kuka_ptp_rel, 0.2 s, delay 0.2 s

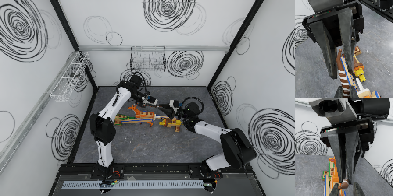R joints 24 86 41 53 -50 -7, 309 -23 270, 26 96 8, 94 -28 21, 18. L joints -24 111 113 -73 54 95, 321 14 268, -16 -82 -54, -81 42 -41, 9. Camera -126 65 886, 64 -1 -77, 0 -100 1

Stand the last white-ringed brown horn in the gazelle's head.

R: PTP_REL {A1 -0.09, A2 0.18, A3 0.18, A4 0.03, A5 -0.09, A6 -0.04}
R: GRIP(0.0)
L: PTP_REL {A1 0.05, A2 0.00, A3 0.00, A4 -0.02, A5 0.00, A6 0.00}
L: GRIP(42.4)
